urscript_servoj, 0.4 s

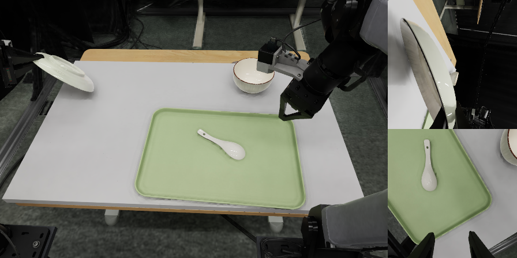R joints -1 75 64 -68 -15 -56, 252 -267 154, 19 27 -94, 83 -56 1, 44. L joints 25 104 61 -7 69 -47, 416 336 142, 60 -75 -29, 26 -16 95, 9. Camera -142 -105 562, 63 5 -78, 5 -100 -3
servoj([-0.0248, 1.3049, 1.1229, -1.1832, -0.2611, -0.9741]) # right
rq_move(133) # right
servoj([0.4353, 1.8115, 1.0628, -0.1297, 1.2076, -0.8140]) # left
rq_move(229) # left

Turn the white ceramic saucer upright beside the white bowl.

rq_move(130) # right
servoj([0.4318, 1.7627, 1.1065, -0.1550, 1.2286, -0.8302]) # left
rq_move(255) # left
